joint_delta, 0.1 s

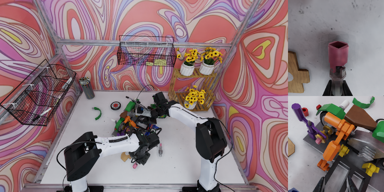R joints 29 113 89 -36 -38 -59, 366 13 131, 4 73 -68, 99 8 14, 30. L joints -61 106 71 -56 0 -26, 159 25 33, -1 2 -100, -56 -83 -1, 13. Camera -90 15 818, 70 -1 -72, 0 -100 2

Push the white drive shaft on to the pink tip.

R500500500500500500501 L481459511487436566487
